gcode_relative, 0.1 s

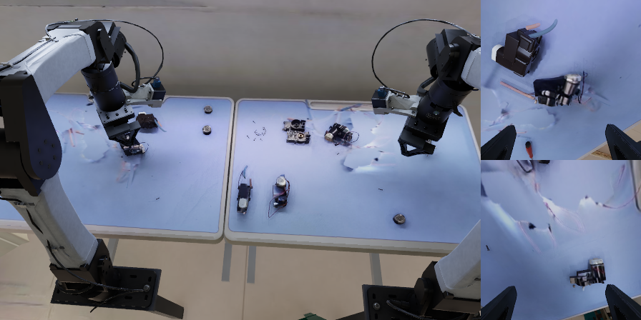R 349 -322 82, 3 -1 -100, 91 -42 3, 91. L 333 332 90, -8 7 -99, -84 -55 3, 91. Camera -79 1 727, 47 7 -88, 8 -100 -4

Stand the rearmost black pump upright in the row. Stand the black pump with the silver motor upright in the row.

T1 G91 G1 X3.1 Y-5.5 Z-1.3 A-2.3 B1.3 C0.5 S91.9
T2 G91 G1 X-0.2 Y0.0 Z-1.1 A1.2 B1.0 C0.1 S92.1
